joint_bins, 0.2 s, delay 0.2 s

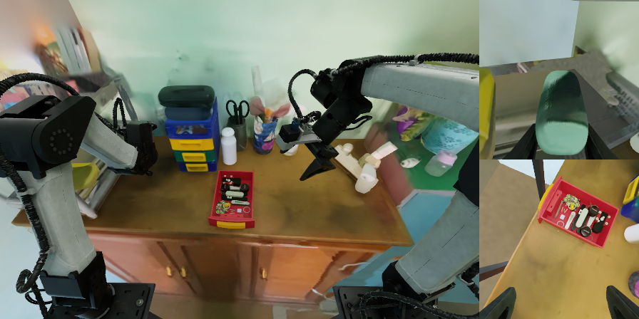R joints 18 98 85 -75 -33 -97, 273 -125 180, -15 53 -84, 91 40 10, 89. L joints -3 116 47 41 -66 -30, 415 442 98, 41 89 -19, 91 -40 8, 46. Camera -90 1 564, 70 2 -72, 2 -100 -1

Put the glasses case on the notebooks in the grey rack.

128 128 128 128 128 128 245 130 131 133 123 126 125 2
